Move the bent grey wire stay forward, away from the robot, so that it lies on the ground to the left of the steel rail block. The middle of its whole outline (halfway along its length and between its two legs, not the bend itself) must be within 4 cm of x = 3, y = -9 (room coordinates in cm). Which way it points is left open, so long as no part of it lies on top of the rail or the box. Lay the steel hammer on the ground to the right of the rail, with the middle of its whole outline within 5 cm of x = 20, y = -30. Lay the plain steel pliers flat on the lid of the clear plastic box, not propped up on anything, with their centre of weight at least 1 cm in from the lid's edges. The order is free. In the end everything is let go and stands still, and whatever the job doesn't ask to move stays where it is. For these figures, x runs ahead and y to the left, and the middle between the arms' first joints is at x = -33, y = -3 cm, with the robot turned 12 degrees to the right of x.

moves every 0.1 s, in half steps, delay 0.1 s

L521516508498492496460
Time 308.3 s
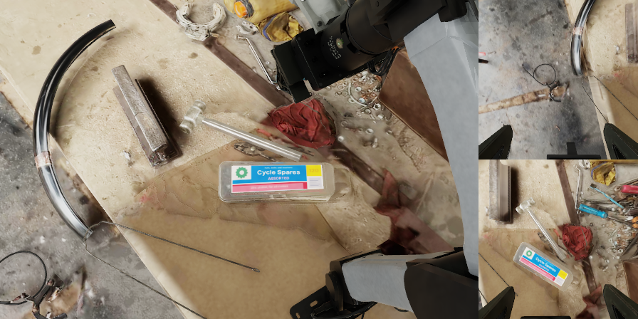C563 R523598335479589541587498548092 L410597273473587541587503550093

L541534517494486490460
L567552525492474486460
L579558527495464485475
L584564526493452484486
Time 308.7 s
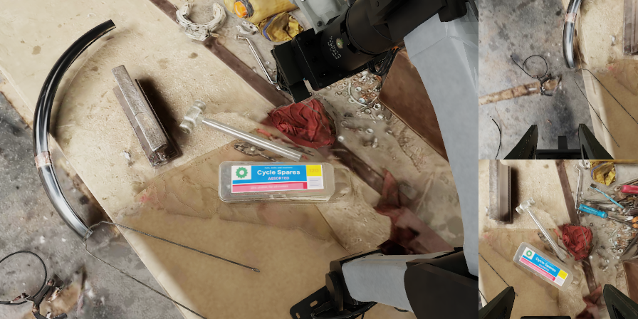C563 R523598335479589541587498548092 L421607278480592533585500552031

L584564526493446484500
L584564530493442484500
L584570535493440484500
L585578537489440482500
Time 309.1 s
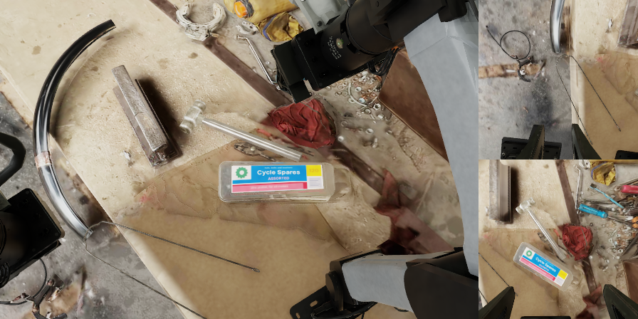C563 R523598335479589541587498548092 L438619283484596522574497567029

L587580537490440481500
L587582537490442481500
L588586535490444481500
L586594531489448480500
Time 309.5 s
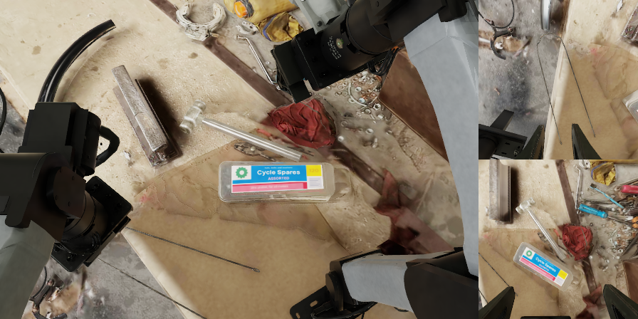C563 R523598335479589541587498548092 L453633290489599512556496583029

L585600529490452478500
L575608523489458480500
L569612517489462482500
L552606507490470485500
